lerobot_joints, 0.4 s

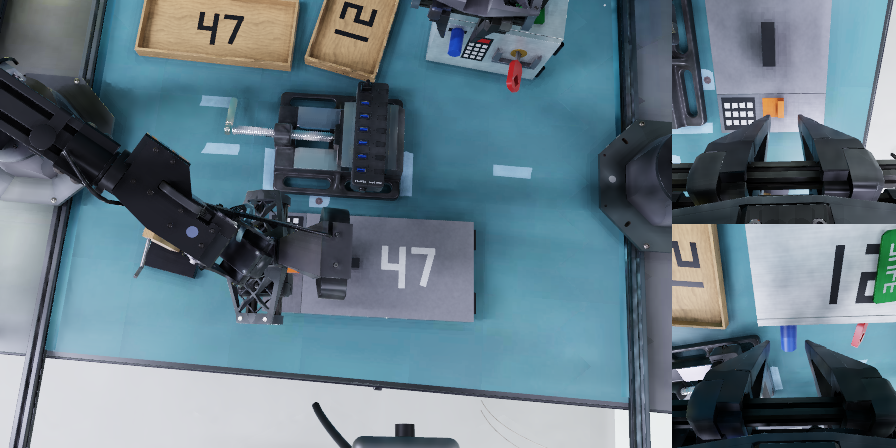R joints -26 7 14 0 69 72, 165 -130 135, 0 1 -100, -13 -99 -1, 35. L joints -27 9 16 9 50 -34, -173 78 107, 1 -26 -96, -100 -3 0, 25. Camera -250 14 790, 20 1 -98, 8 -100 1
{"right_j1.pos": -25.7, "right_j2.pos": 6.6, "right_j3.pos": 13.7, "right_j4.pos": -0.3, "right_j5.pos": 69.3, "right_j6.pos": 71.8, "right_grip.pos": 49, "left_j1.pos": -27.3, "left_j2.pos": 9.3, "left_j3.pos": 16.2, "left_j4.pos": 9.4, "left_j5.pos": 50.2, "left_j6.pos": -34.3, "left_grip.pos": 36}

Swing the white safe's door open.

{"right_j1.pos": -25.1, "right_j2.pos": 8.0, "right_j3.pos": 16.1, "right_j4.pos": -0.3, "right_j5.pos": 66.3, "right_j6.pos": 71.9, "right_grip.pos": 48, "left_j1.pos": -27.3, "left_j2.pos": 9.3, "left_j3.pos": 16.2, "left_j4.pos": 9.4, "left_j5.pos": 50.2, "left_j6.pos": -34.3, "left_grip.pos": 34}
